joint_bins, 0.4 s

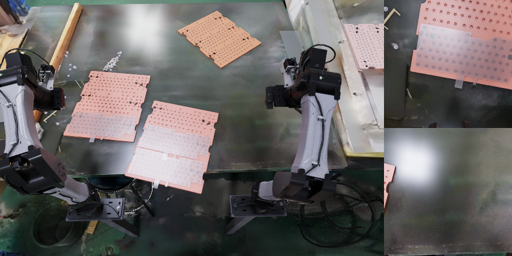R joints -13 76 99 -85 -5 -12, 273 -358 307, 47 -1 -88, -1 -100 0, 92. L joints 21 85 96 -79 7 16, 306 406 256, 37 2 -93, 6 -100 0, 21. Camera -194 -45 932, 51 -2 -86, -2 -100 1

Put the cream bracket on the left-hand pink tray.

128 128 128 128 128 128 255 140 153 133 141 126 134 55
